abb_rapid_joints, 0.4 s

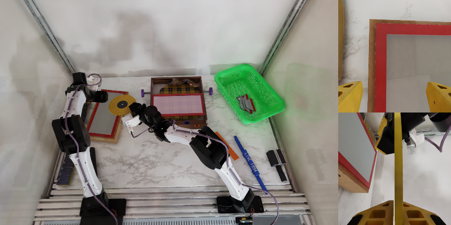R joints 50 133 92 34 -1 -85, 437 197 170, 65 75 -13, 15 4 99, 4. L joints 14 131 111 -41 14 18, 557 392 96, 52 -12 -84, -15 -99 5, 60. Camera -104 1 986, 52 0 -85, -2 -100 -1
T_ROB_R: MoveAbsJ [50.1,133.0,91.9,34.1,-0.6,-85.1], vmax, fine, tool0;
T_ROB_R: g_MoveTo 3.7;
T_ROB_L: MoveAbsJ [14.0,130.6,111.4,-41.0,13.7,17.8], vmax, fine, tool0;
T_ROB_L: g_MoveTo 59.9;

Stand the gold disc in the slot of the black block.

T_ROB_R: MoveAbsJ [45.6,121.5,88.0,16.1,2.7,-74.9], vmax, fine, tool0;
T_ROB_R: g_MoveTo 0.0;
T_ROB_L: MoveAbsJ [14.1,132.3,108.3,-37.0,13.7,17.7], vmax, fine, tool0;
T_ROB_L: g_MoveTo 60.3;
